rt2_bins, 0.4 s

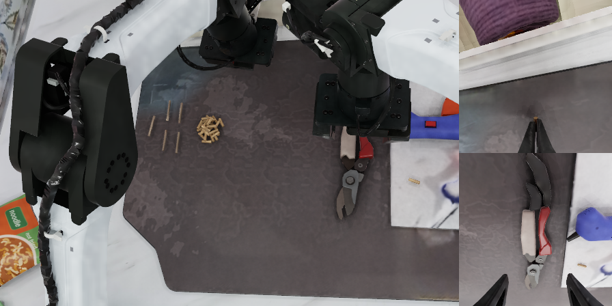R 314 -18 75, 1 1 -100, -8 -100 -1, 64. L 461 142 27, 20 -5 -98, -20 -98 1, 3. Camera 10 11 719, 39 20 -90, 7 -98 -18

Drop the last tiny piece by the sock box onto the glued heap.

0 128 128 128 128 128 128 77 86 146 139 129 126 127 255
